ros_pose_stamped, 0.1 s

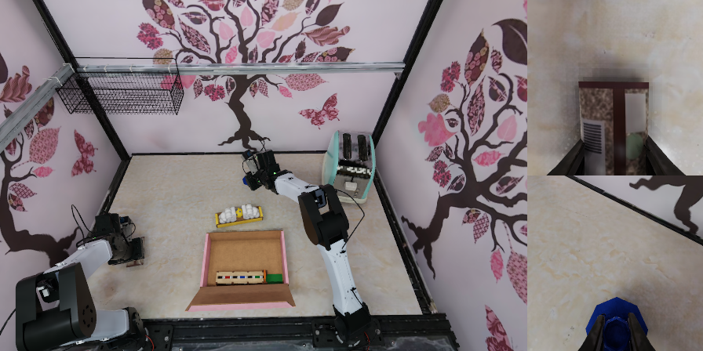R 552 -20 70, 60 48 -64, 63 -78 -1, 22. L 262 380 16, 37 8 -93, 23 -97 0, 50. Camera -143 -54 879, 65 -2 -76, -3 -100 0
right_pose: {position: {x: 0.5522, y: -0.0200, z: 0.0699}, orientation: {x: -0.855, y: -0.300, z: -0.398, w: 0.143}}
right_gripper: {position: 0.0224}
left_pose: {position: {x: 0.2617, y: 0.3800, z: 0.0162}, orientation: {x: -0.975, y: -0.113, z: -0.190, w: 0.020}}
left_gripper: {position: 0.0499}

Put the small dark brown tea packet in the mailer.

right_pose: {position: {x: 0.5315, y: -0.0238, z: 0.1177}, orientation: {x: -0.850, y: -0.314, z: -0.396, w: 0.149}}
right_gripper: {position: 0.0090}
left_pose: {position: {x: 0.2617, y: 0.3799, z: 0.0163}, orientation: {x: -0.975, y: -0.113, z: -0.190, w: 0.020}}
left_gripper: {position: 0.0382}
